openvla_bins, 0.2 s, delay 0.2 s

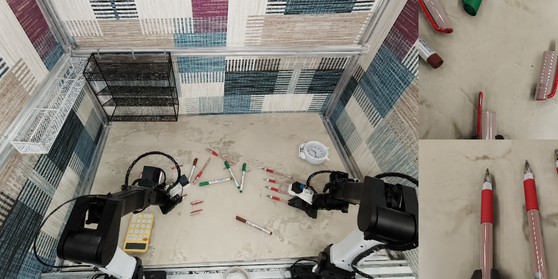R 326 249 907, -68 23 70, 35 -73 58, 8. L -126 240 922, 50 29 82, 52 66 -54, 13. Camera 880, -1 -63 -78

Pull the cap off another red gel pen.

127 129 127 126 128 129 0 128 128 128 128 128 128 0
